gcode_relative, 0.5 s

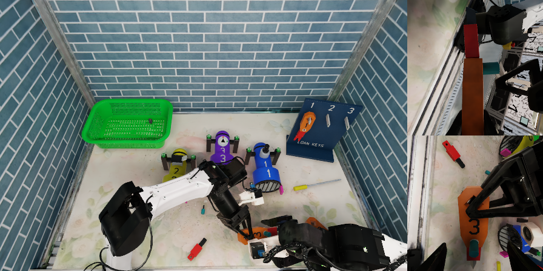R 91 -134 188, 41 45 -79, 86 9 50, 72. L 103 -83 159, -64 -55 -54, -41 -34 84, 18. Camera -106 45 886, 63 0 -78, -1 -100 0

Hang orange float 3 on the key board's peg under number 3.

T1 G91 G1 X4.4 Y6.7 Z-15.9 A0.0 B1.4 C-0.5 S64.5
T2 G91 G1 X0.1 Y-0.4 Z0.4 A-0.2 B0.1 C0.0 S0.0
